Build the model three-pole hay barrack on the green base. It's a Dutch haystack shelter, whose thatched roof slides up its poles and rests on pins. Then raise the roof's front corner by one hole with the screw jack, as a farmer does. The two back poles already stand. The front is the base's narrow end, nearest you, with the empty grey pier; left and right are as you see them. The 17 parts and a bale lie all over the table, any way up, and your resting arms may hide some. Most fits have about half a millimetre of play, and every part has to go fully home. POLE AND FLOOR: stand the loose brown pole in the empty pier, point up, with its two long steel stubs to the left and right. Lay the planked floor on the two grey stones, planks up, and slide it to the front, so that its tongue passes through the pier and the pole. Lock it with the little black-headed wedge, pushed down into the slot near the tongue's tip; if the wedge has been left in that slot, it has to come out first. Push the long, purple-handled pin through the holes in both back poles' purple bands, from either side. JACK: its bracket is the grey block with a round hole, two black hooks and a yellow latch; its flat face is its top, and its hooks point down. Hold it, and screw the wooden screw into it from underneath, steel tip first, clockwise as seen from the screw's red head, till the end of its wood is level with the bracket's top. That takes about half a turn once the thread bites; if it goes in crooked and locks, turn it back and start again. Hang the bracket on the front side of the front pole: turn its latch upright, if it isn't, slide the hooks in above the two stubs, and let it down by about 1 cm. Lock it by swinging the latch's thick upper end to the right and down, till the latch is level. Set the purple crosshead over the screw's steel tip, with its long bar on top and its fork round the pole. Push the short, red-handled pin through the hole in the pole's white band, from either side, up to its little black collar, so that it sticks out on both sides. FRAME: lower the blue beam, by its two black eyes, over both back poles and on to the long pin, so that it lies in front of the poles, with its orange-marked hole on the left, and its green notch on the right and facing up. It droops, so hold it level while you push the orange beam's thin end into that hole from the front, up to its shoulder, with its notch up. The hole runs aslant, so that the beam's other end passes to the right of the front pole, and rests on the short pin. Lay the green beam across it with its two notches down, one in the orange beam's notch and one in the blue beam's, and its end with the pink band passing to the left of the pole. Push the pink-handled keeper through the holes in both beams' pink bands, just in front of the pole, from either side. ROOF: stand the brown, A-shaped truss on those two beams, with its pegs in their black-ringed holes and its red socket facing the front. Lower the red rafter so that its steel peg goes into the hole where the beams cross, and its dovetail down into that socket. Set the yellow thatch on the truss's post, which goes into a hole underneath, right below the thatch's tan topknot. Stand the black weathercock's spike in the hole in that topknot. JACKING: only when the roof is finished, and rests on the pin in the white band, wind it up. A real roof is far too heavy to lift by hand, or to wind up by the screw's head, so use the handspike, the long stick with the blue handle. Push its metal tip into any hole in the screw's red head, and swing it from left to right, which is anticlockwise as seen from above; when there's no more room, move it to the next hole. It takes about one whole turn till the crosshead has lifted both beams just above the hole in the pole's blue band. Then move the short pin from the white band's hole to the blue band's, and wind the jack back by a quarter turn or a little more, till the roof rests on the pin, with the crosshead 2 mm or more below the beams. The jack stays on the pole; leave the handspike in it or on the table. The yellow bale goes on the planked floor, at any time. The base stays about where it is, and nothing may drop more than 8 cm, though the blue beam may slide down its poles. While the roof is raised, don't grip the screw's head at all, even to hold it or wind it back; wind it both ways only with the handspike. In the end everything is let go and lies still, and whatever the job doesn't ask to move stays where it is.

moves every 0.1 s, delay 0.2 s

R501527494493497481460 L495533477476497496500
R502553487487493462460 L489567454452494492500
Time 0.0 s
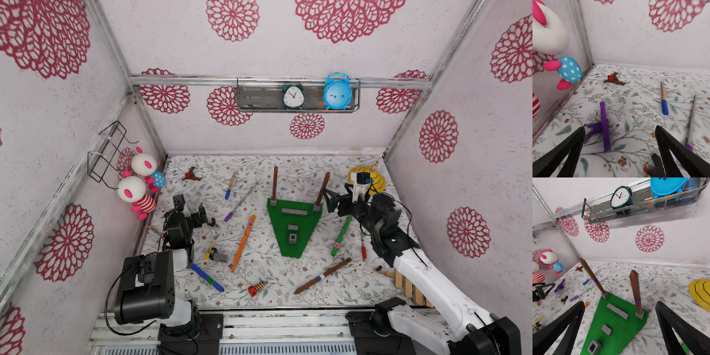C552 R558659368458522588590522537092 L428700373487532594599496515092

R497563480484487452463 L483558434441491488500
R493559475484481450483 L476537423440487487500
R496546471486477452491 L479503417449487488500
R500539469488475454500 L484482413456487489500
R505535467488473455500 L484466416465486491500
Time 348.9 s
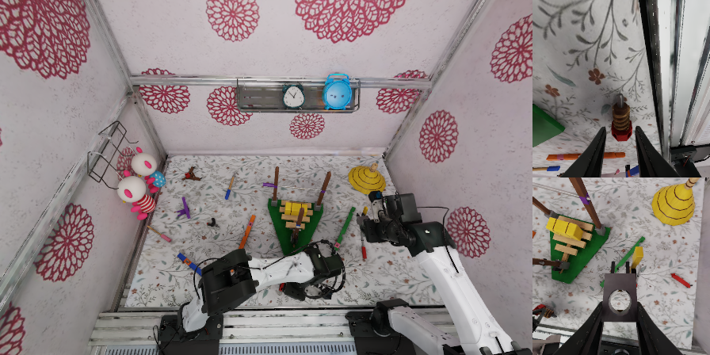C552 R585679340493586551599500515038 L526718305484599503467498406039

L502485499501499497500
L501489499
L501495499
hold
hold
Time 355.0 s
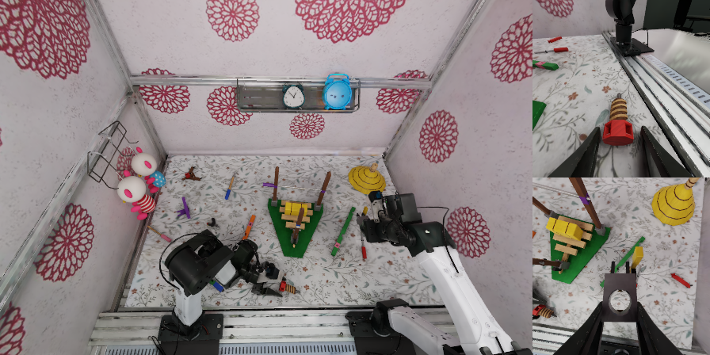C552 R585679340493586551599500515038 L520723306589536472470500405053

hold
hold
L500499500500500500460
L500499500500500500460
L500499500500500500465
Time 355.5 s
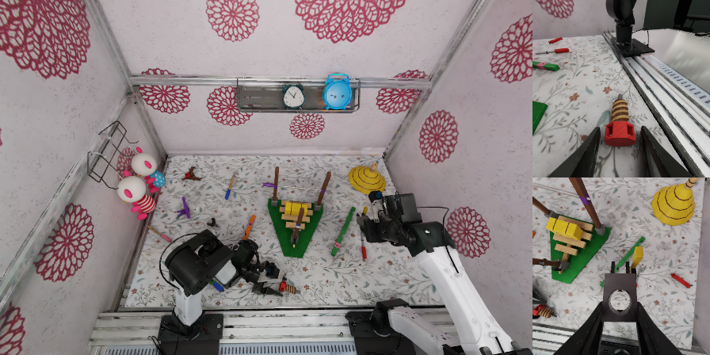C552 R585679340493586551599500515038 L521723306589536472470501405045

L500499500500500500468
L500499500500500499468
L500499500500500499468
hold
hold
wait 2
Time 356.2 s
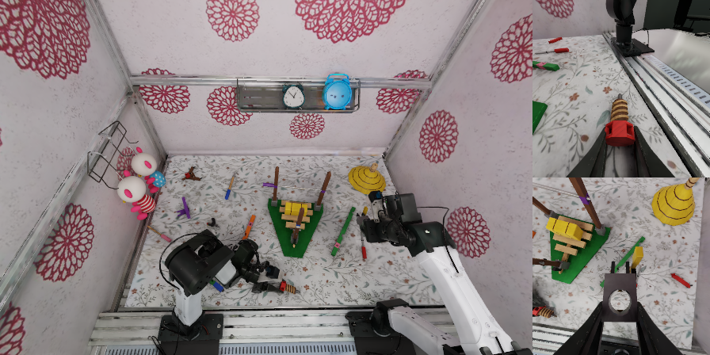C552 R585679340493586551599500515038 L521723306589536472470500405032

hold
hold
L499501498
L499501498
L499502498
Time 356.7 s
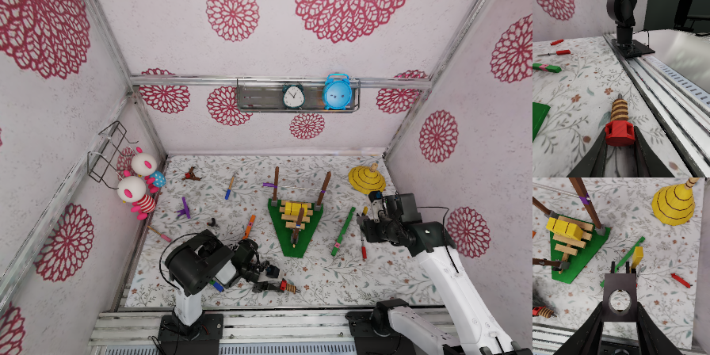C552 R585679340493586551599500515038 L521722307589536472470502405032

R483492504500512518490 L497489495490498504490
R466485509500525536490 L495477491481497507490
R453478508499529546490 L500453499476493504490
R446474506497528550490 L505437507473490500490
R444471501493525550490 L506429513469488498490
R444467497490524550490 L504426516465486497490
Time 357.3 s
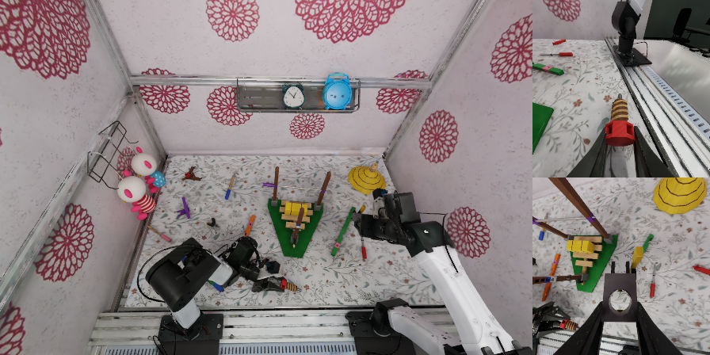C552 R578676342481583553596526494038 L521713306590533472474490404032

R445464492486522550490 L499423513461487497490
R446463489483520549490 L496421509459489497490
R448463484479518548490 L492418506459490496490
R449462481476515547490 L490416504459491496490
R452462477474512544490 L489430507455491499490
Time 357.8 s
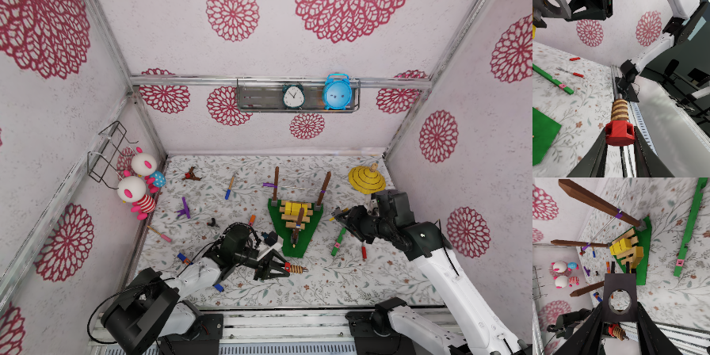C552 R558666341452572550563568462038 L522684310596515477486455412032

R455461475473509541490 L491443511451490502490
R461464475476505534490 L493460517448490505490
R467467475479502528490 L495467519448490506490
R476473480484501521490 L496470521448490506490
R482478483488500516490 L496471521449490505490
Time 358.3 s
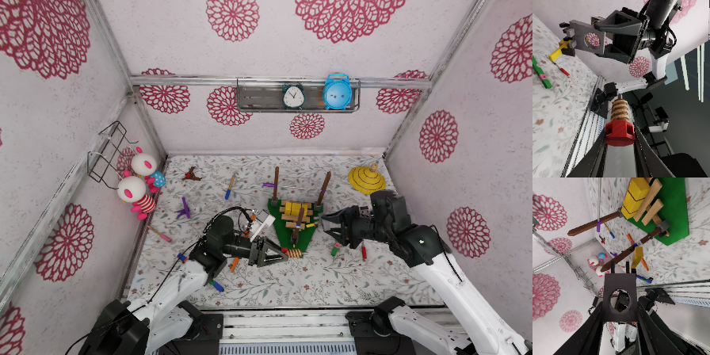C552 R543656334428558539522571433038 L518663313598504483494415448032

R488483487493499511490 L496472524452489503490
R491486489496498508490 L496473527455488502490
R494488492499498505490 L500474527465489500490
R495489493500498504490 L504476528473489499490
R496490494501498503490 L511483522484492499490
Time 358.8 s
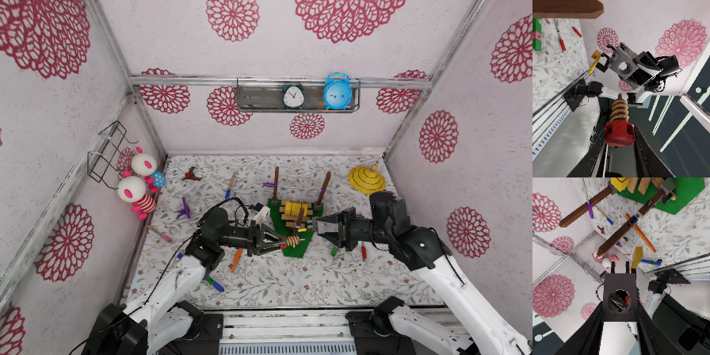C552 R538652330422553533510563423038 L516656318599502490503400505032

R496490495502497503490 L515487517492494499490
R496490495502497503490 L516489511498496499490
R497491495502498503490 L515490507500498499490
R498494497 L509489507502497498490
R499497498 L505489508503496498490
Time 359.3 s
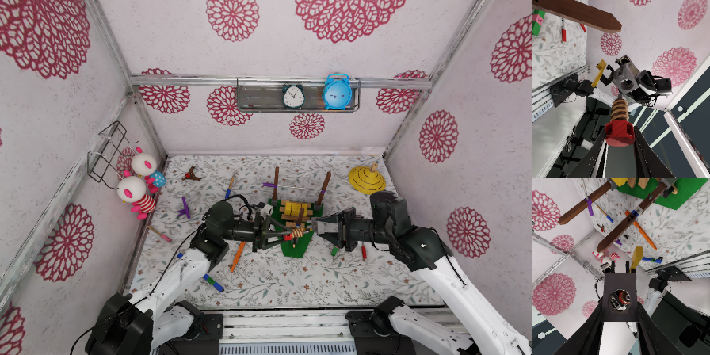C552 R538650329420551532510563423038 L520655322600502493504404527033

L503488509504495498490
L502488508504496498490
L502488508504496498490
L502488508504496498490
L502490507503496498490
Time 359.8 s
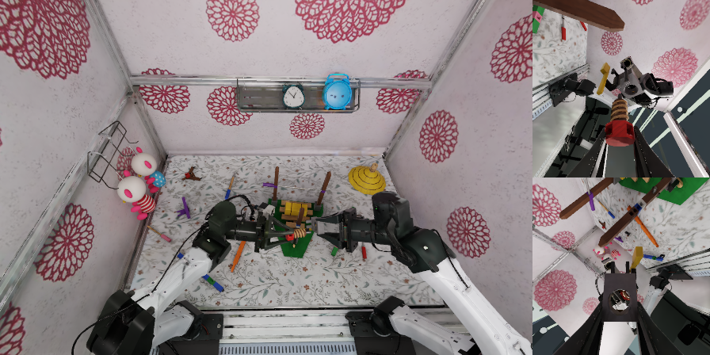C552 R537649328419550532509564424038 L521655322600503493505404528033

L502495504502498499490
L501498502
R500502501
hold
R500502501
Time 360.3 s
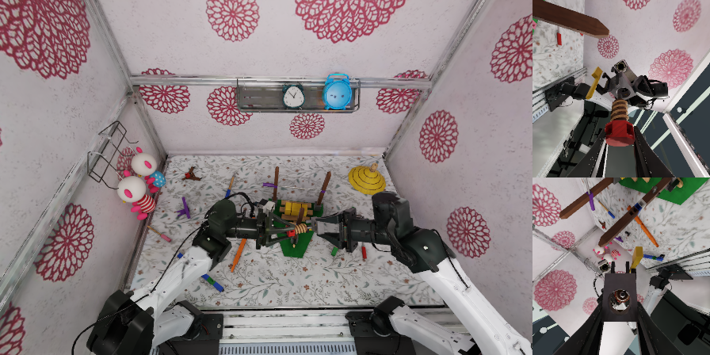C552 R537649328419549532509564424038 L522652324600501496502403526033

hold
R500502500 L500498500
L500495499500503500490
R500502500 L500495499
R500502501 L500498499
L499502497
L499503497
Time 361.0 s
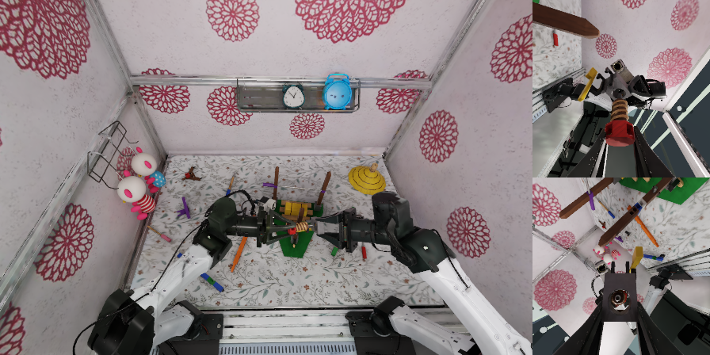C552 R537649328419549532509564424038 L522650325600501495502403524033

L499503498
L499503498
L499503498
L500503499
L500502499
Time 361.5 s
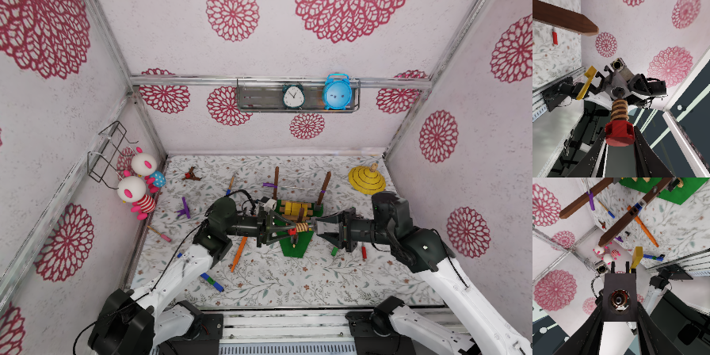C552 R537649328419549532509564424038 L522650324600501494502403524033

hold
hold
hold
hold
hold
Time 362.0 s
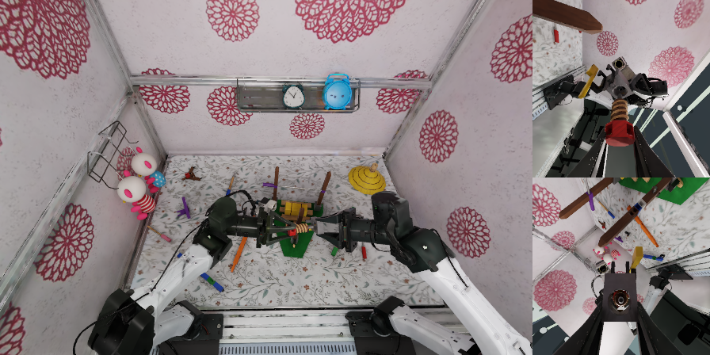C552 R537649328419550532510564424038 L522651324600501493503403525033

hold
L502500504501498499490
L504500507502496498490
L508500507502496498490
L511500506502497499490
L513499503
L513497504501499499490
L512495504502499498490
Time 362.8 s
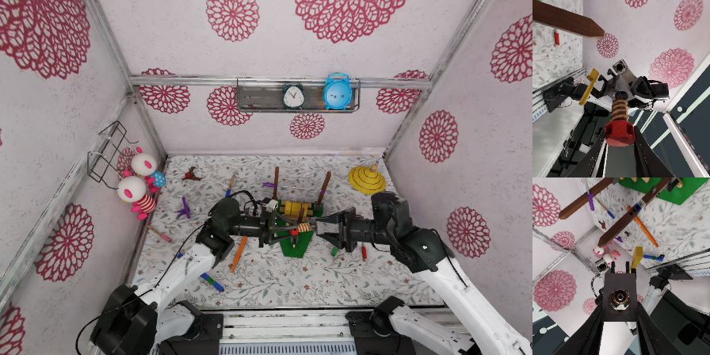C552 R537649328419550532510564424038 L524652325600502494503403526033

L510495505502498498490
L509495504502498498490
L508493504503498498490
L509494502502499498490
R499499498 L510494500502500498490
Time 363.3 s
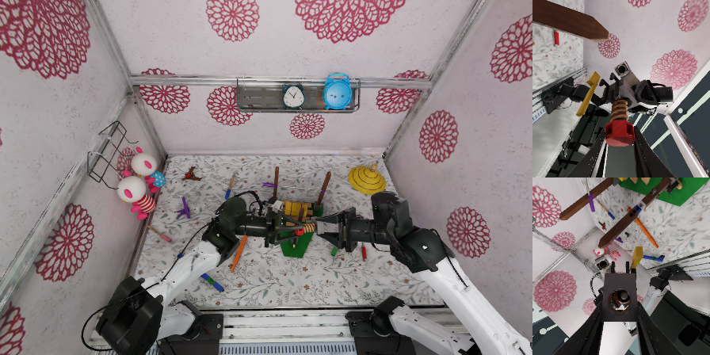C552 R537649329420550532509564424038 L528653325600502494504404527033

R498499496 L509494499502501498490
R497498496500497501490 L507493499503501498490
R496496496500496501490 L506492498503501498490
R496496495500496502490 L506491498503501497490
R496496495500496502490 L506491498503501497490
